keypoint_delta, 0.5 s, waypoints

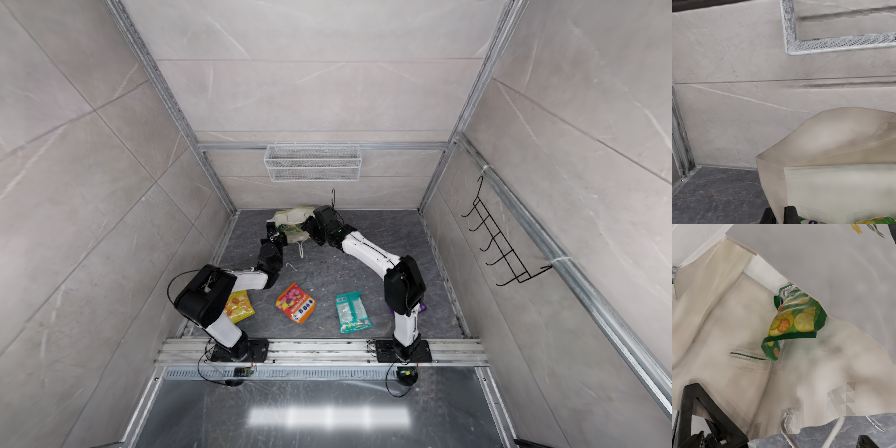R -121 675 530, -61 58 54, 60 78 -16, 69. L -273 678 554, -21 -7 98, 97 8 21, 3. Camera 906, 0 77 64, 100 0 0

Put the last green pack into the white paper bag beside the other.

R539459454496501497503506494 L499499500498495499506497501
